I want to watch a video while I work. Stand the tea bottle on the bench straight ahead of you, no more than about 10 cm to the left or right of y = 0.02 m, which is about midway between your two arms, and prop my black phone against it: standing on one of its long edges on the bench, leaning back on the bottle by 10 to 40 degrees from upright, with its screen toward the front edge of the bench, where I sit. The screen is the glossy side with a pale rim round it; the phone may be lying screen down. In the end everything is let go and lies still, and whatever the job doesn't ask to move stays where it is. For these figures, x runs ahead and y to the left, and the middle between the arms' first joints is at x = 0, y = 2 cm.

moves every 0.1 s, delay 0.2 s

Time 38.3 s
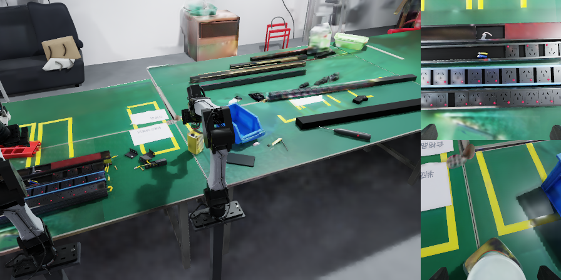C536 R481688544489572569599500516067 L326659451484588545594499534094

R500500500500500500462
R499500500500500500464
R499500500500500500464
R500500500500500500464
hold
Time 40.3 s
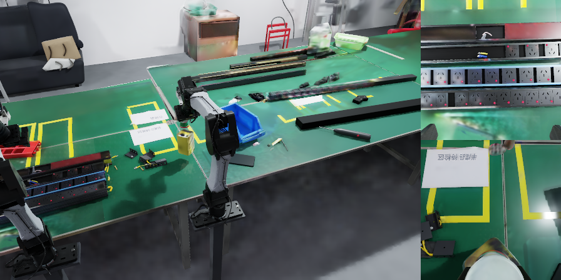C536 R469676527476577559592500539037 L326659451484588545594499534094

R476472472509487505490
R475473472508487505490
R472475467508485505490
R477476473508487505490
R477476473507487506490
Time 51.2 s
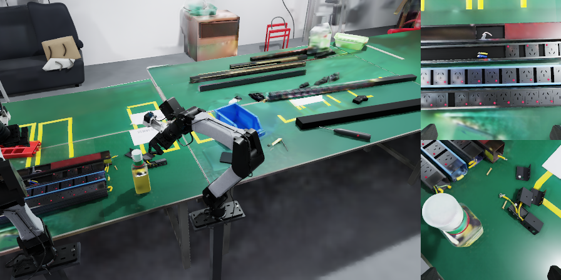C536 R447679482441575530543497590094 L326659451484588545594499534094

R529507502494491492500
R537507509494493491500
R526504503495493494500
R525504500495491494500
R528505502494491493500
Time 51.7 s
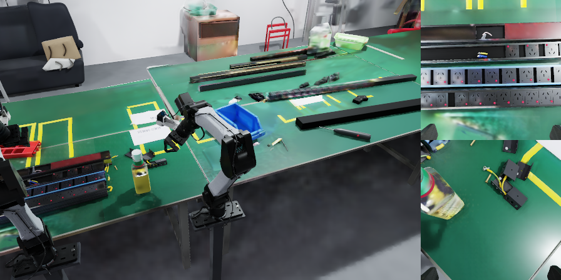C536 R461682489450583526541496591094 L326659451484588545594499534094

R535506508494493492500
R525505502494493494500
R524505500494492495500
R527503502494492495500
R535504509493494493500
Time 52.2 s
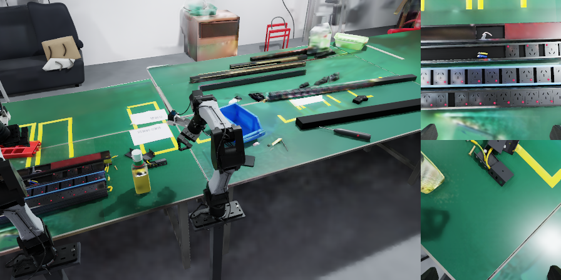C536 R473685495458588521537495593094 L326659451484588545594499534094

R524504503494494495500
R524505501494494495500
R529505503494494493500
R538506509493496491500
R527505505493496493500
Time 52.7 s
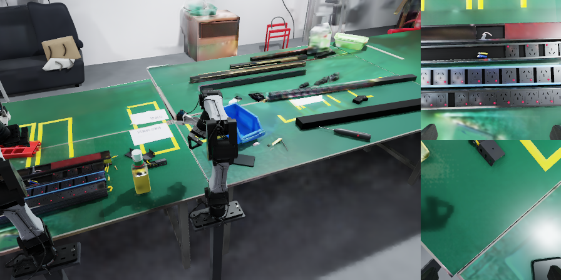C536 R484688501464592517533495594094 L326659451484588545594499534094

R527507503493495493500
R530507503493495493500
R538509508493496491500
R528508503493497493500
R526510502493496494500
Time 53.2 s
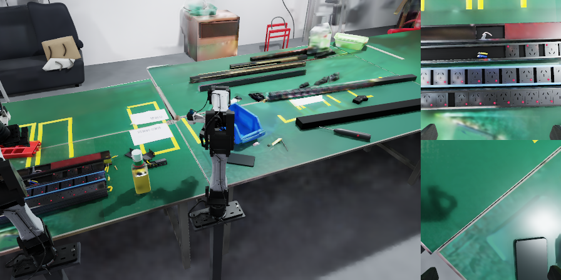C536 R497690508473595514530494595094 L326659451484588545594499534094

R528512503493496493500
R535516508492497492500
R526513504493497494500
R524516504494497494500
R526518505495497494500
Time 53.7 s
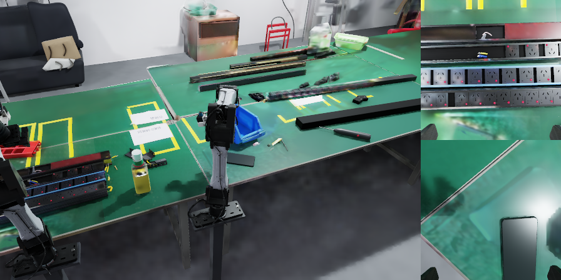C536 R510696514483598509528496596094 L326659451484588545594499534094

R531523509494498493500
R524519506494498495500
R522520507495498495500
R523522507496498495500
R526527508496498495500
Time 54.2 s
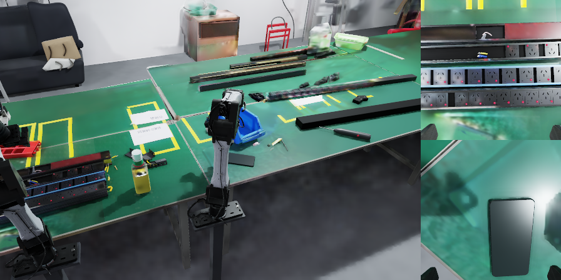C536 R520704518490599505525497597094 L326659451484588545594499534094

R521523505495499496500
R517521502495498497500
R513519500495498497500
R513519499495499498500
R511518496494500498500
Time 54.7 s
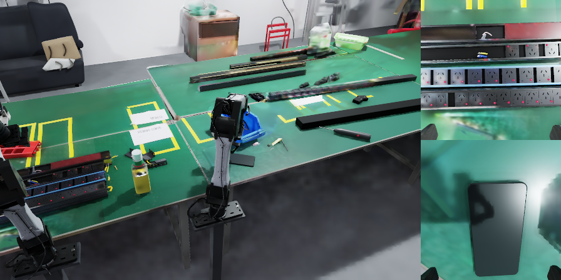C536 R528712523497600505523496597094 L326659451484588545594499534094

R509517494494500499500
R506515493493500500500
R505514491493500500500
R504514490493500500500
R504513491493500500500
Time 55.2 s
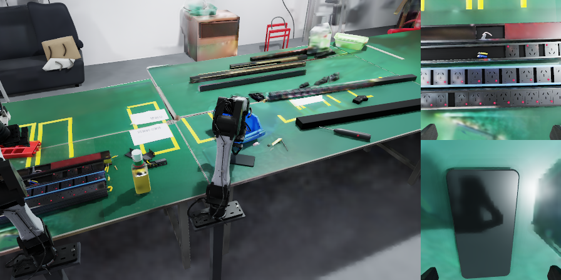C536 R532717526501600506522494597094 L326659451484588545594499534094

R504513490493500501500
R503513489492500501500
R501510488493500502500
R500507488493500502500
R499506488494500502500
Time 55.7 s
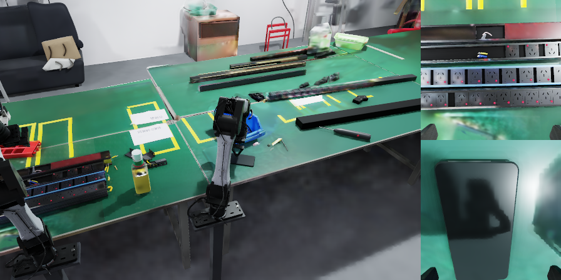C536 R534719527503600505522494597094 L326659451484588545594499534094

R498506487493501502500
R498506487493501502500
R498505487493501502500
R498504489495500502500
R499501493497500501500
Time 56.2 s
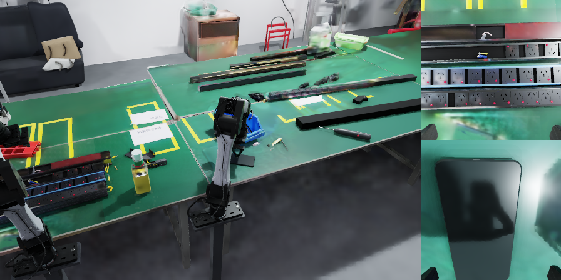C536 R534720526502600503522496598094 L326659451484588545594499534094

R499500496
R499500498
hold
hold
hold
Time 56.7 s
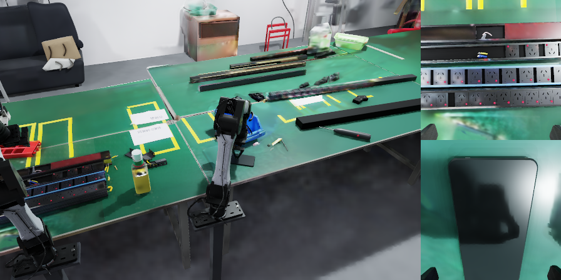C536 R534721524501600500522500597094 L326659451484588545594499534094

R500503500
R500506500
R500507501
R501507504501501500500
R501508506
R501509506
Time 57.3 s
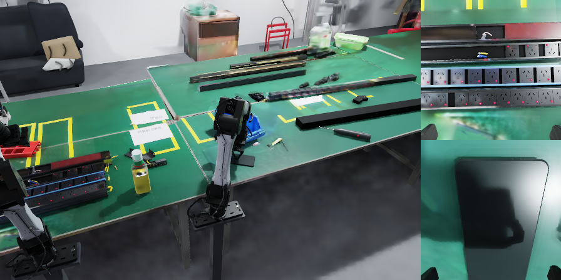C536 R533722523500600498522502598094 L326659451484588545594499534094

R501510505
R501510505
R501509505
R501509506503502499500
R502510506503502499500
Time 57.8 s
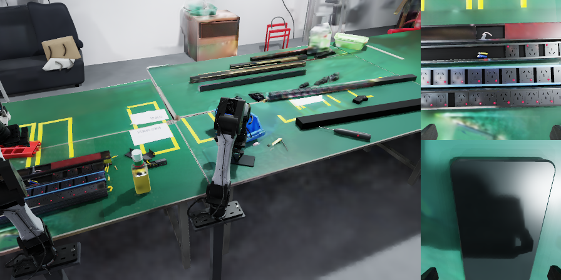C536 R533725523500600497522502598094 L326659451484588545594499534094

R502509506
R502509506
R502509506
R501509505
R501510506
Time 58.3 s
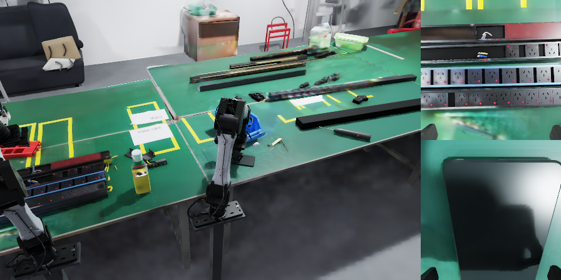C536 R533728523501600498522502598094 L326659451484588545594499534094

R502510506
R502509506
R501509505
R501510505
R501509505
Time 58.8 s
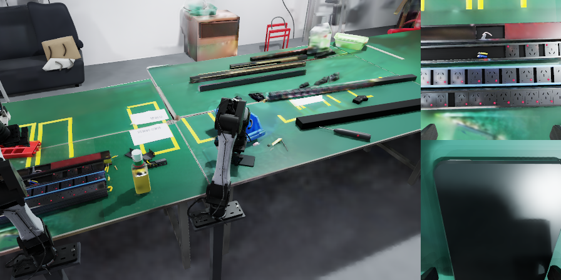C536 R533732523501600498522502598094 L326659451484588545594499534094

R502510505
R501512505
R500500500500500500500
hold
R500499500
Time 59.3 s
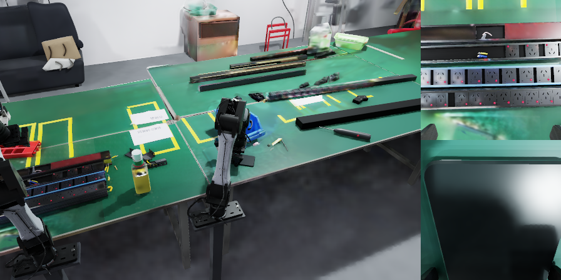C536 R533733523501600499522500598094 L326659451484588545594499534094

R500498501
R500498501
R500497501
R500498501500500500460
R500498501500500500460
R499498499499500500460
R500498500500500500460
R500498501500500500460
R500498500
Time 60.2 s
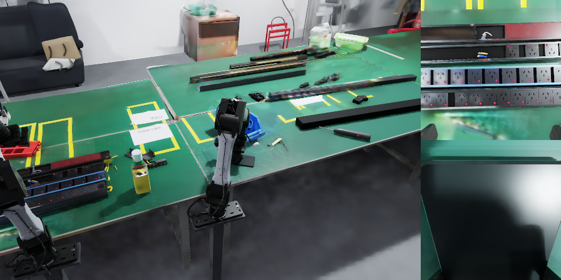C536 R533733524501600499522500598078 L326659451484588545594499534094

R500498501
R500498501
R500498501
R500498502
R500498503
R500498504
R501498504
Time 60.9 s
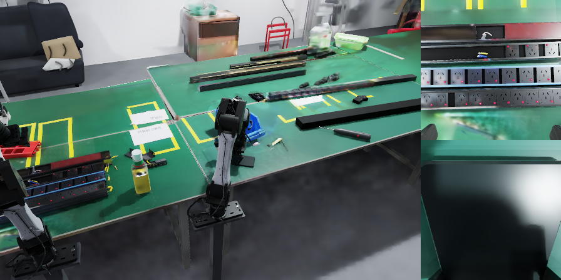C536 R533732523501600498521502598078 L326659451484588545594499534094

R501499504
R501499503
R500499503
R500500503
R500500503
R501499503
R500499502
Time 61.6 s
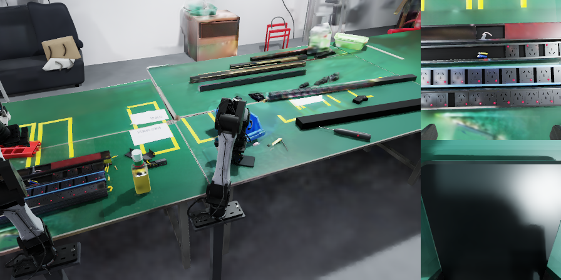C536 R533732523501600498522502598078 L326659451484588545594499534094

hold
hold
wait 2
R497485498500504500490 L510502500501503503465
R494471496500507499490 L520504499503506505465
R492462494499508499490 L525504498504507507482
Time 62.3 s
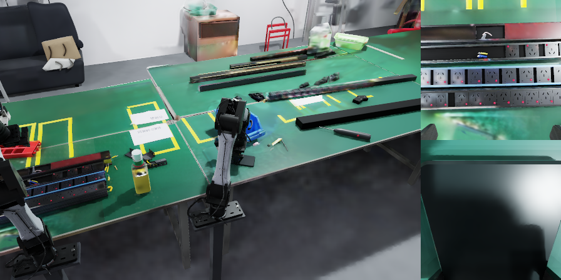C536 R533732524501600499522501597078 L326660451484588545594500534086

R488453490499511499490 L526500498506506509500
R486450486498513499490 L524498499507506511500
R485451482497515498490 L524501501506505511500
R488464482496512499490 L514500501505502508500
R486468480496515498490 L517500502506503510500
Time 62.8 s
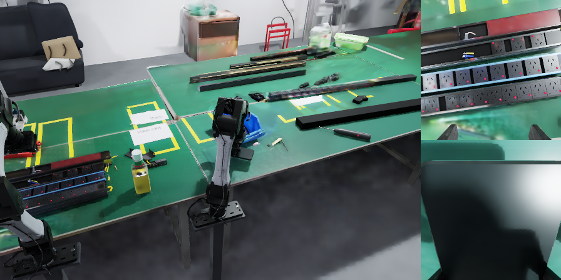C536 R530719524502600501534499594078 L339662450484585549598506521060

R483469477495519498490 L523502502507504511500
R484473480496517498490 L523502501507504510500
R483475481497519497490 L523500500508503511500
R483482479497522497490 L523500501509502512500
R486487481497519497490 L521501502508502511500
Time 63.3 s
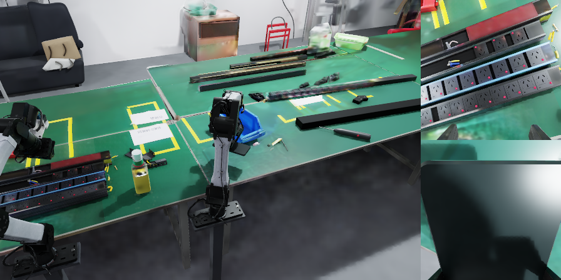C536 R524708519503600497550501587078 L352665449483581556598516507060

R484491480497521497490 L520501502509502511500
R484494478497523497490 L520500502510501512500
R486497479496519497490 L519499502509501510500
R484498478496520497490 L521499502510501510500
R484498478496522497490 L522500503510501511500
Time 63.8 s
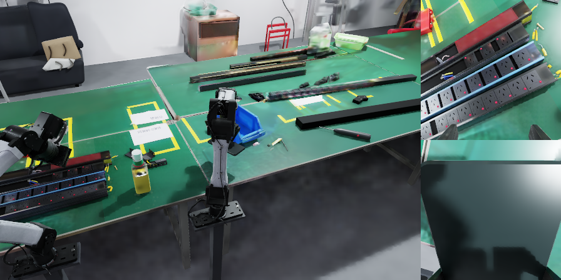C536 R517704515504600496569501572078 L366668448482575563595529493060

R486499479497519497490 L520501503509501510500
R485497478497521497490 L522502503509502511500
R484497477497523496490 L524501503510502511500
R487498479497520497490 L521499502510502510500
R485498478496521497490 L523501503510503510500
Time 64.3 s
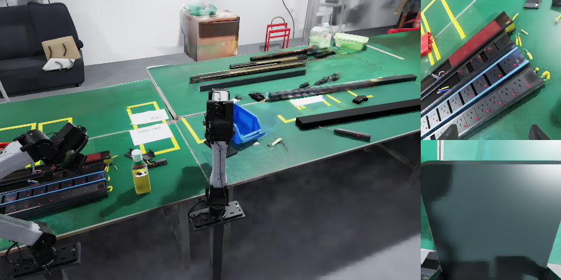C536 R510704511504600493584500555078 L378670447481568570590541484060

R485498478496523497490 L525501503511504511500
R487499480497519497490 L522500503510503510500
R484499478496520497490 L527501503510505510500
R483498476496523497490 L528501503510505511500
R486498479496520498490 L523500503510505509500
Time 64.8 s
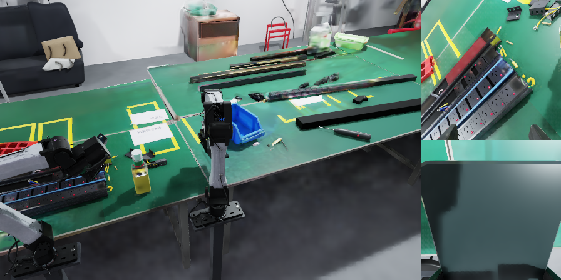C536 R504703506505599490594498534078 L392673446482561577581553477060

R484498477496522498490 L527502504510506510500
R483498476496524498490 L529501505511507511500
R486499478497519498490 L525500504510507511500
R484498477496521498490 L529502505510508512500
R483498476496524497490 L530502506510509513500
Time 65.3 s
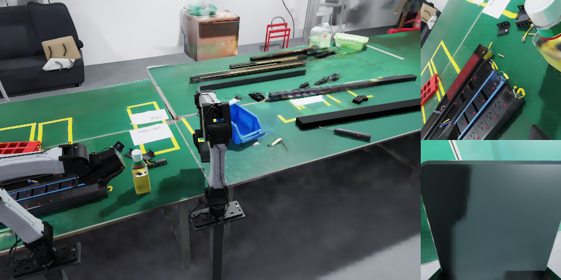C536 R496703501505599487599497510078 L404676446485554583572564472060

R487499479496519497490 L524501505509508511500
R485499477496521497490 L528503506509509513500
R484499476496524497490 L531503507510511514500
R480498473495528497490 L539506508511513516500
R477498471495529497490 L542510509512514517500
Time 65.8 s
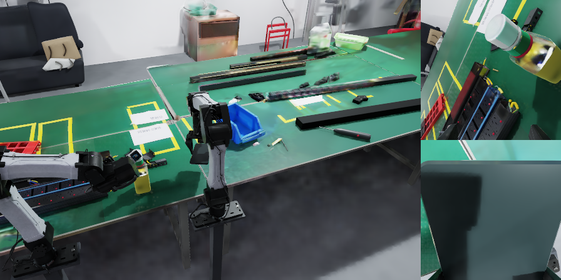C536 R489702497503599485599495487078 L416679447490547588560573468060

R478498472495531496490 L542509510512514516500
R479499472495531496490 L543507511512514515500
R480498472495532496490 L543506512512515515500
R480499472494532496490 L543507513512515515500
R480498473495532496490 L542508514512515515500
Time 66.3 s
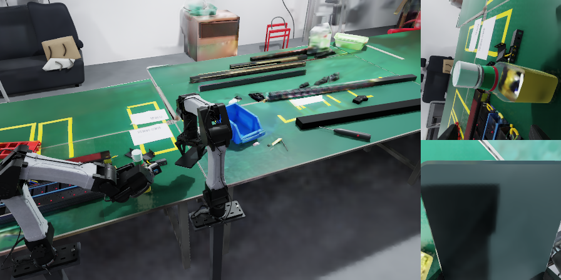C536 R478702490500598482590492456078 L431686450500538592537586465060

R480499473494532495490 L543508514512515514500
R488499479495524496490 L531503511509511509500
R496500485496516497490 L529502510507511507500
R503500490497510498490 L526502510507510506500
R505500492498505498490 L526506511506509507500
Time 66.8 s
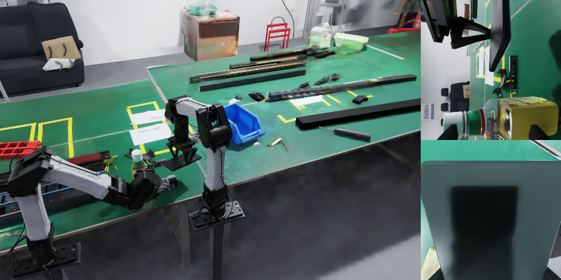C536 R469701483496598479571488431078 L445692454511529595513594469060

R505501492498503498490 L518507508504507506500
R505501492 L515505507504506505500
R505500493 L514501506504505503500
R504500495 L514503506503505503500
R503500496 L512506506502505503500
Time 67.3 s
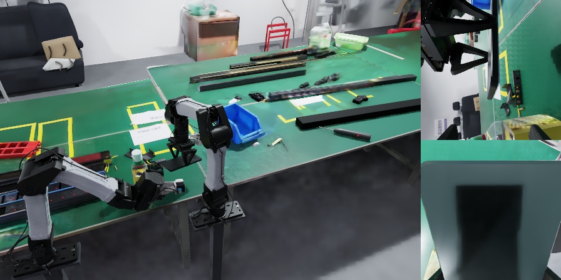C536 R469701482496598479566487426078 L453694456518525595502596474060

R502500497 L511504506502504502500
L511502506502504501500
L512503506503504502500
L511502506502503501500
L509500505
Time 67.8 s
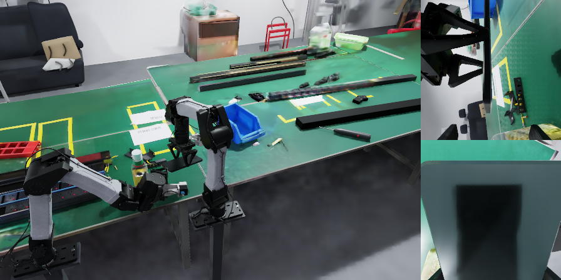C536 R470701481496597478566485426078 L456697457522525594495597476060

L506497504
L506495504
L505495504501500497500
L505495504501500497500
L504496503
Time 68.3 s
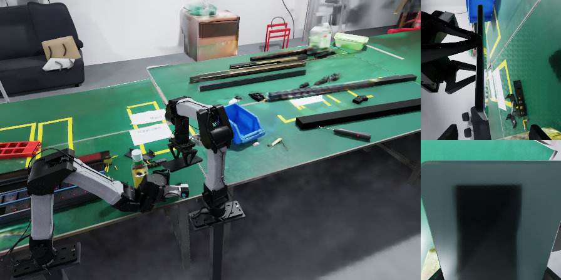C536 R470701481497597477566485426078 L457698458524525594492597477060

L503498502
hold
hold
hold
hold
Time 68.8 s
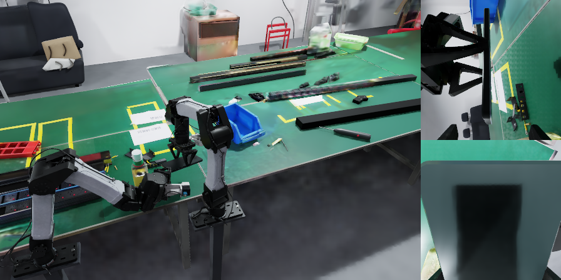C536 R470701481497597477566485426078 L459697459524523594494597477060

L499500509500500499480
L499499518500500498480
L500500524501500498489
L503501522
L506501516500502498500
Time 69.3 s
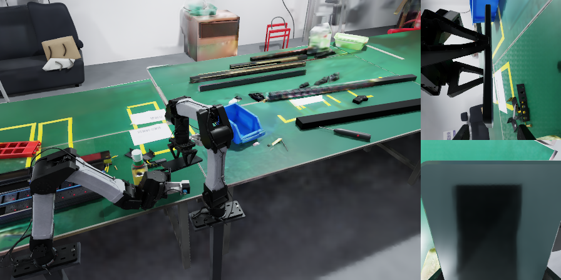C536 R470701481497597477566485426078 L458697462524523594496597477041

L506500508500503499500
L505499506
L505499506
L504501507
L504502508
